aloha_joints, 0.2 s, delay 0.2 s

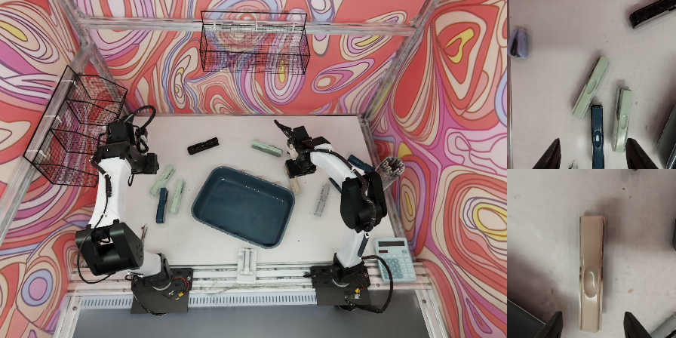R joints 20 108 82 -53 1 5, 375 -178 78, 19 4 -98, 25 -97 1, 48. L joints 10 84 79 -60 4 10, 336 357 196, 42 0 -91, 0 -100 0, 55. Camera -156 26 980, 52 -3 -85, -2 -100 3
[0.182, 1.462, 1.373, -1.046, 0.068, 0.178, 0.57, 0.342, 1.883, 1.439, -0.923, 0.025, 0.085, 0.50]

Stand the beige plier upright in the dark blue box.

[0.067, 1.515, 1.217, -0.998, 0.023, 0.139, 0.42, 0.343, 1.983, 1.420, -0.834, 0.020, 0.087, 0.49]
